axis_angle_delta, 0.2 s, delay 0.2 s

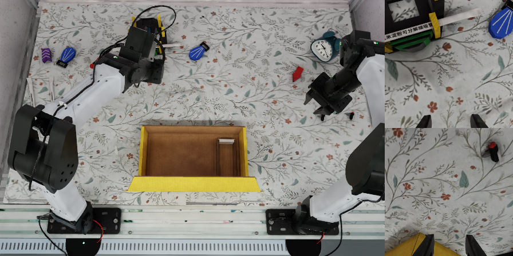R 312 -332 109, -5 18 -98, -72 -69 -9, 35. L 437 124 90, 50 -18 -85, -23 -97 7, 36. Camera -6 11 867, 31 -1 -95, 1 -100 1

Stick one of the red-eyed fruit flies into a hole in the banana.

right position: 0.2 -3.6 -0.9; rotation: 0.07 0.14 -0.99 21.4; gripper: 3.5
left position: 0.0 0.0 0.0; rotation: 0.51 0.10 0.85 0.1
